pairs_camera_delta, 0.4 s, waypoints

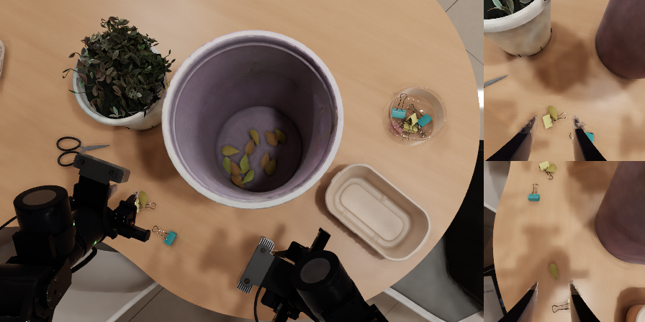R 49 167 707, -47 -16 87, 48 -87 9, 31. L -197 55 728, 28 -40 87, 93 33 -15, 35. Camera 857, -8 -14 -99

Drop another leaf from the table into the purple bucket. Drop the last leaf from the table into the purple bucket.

R: position x=-8 y=+11 z=+89 rotation rx=-4.5 ry=+6.0 rz=-12.2 grip=-1 | L: position x=-5 y=+11 z=+104 rotation rx=-7.0 ry=-3.9 rz=-4.5 grip=-1
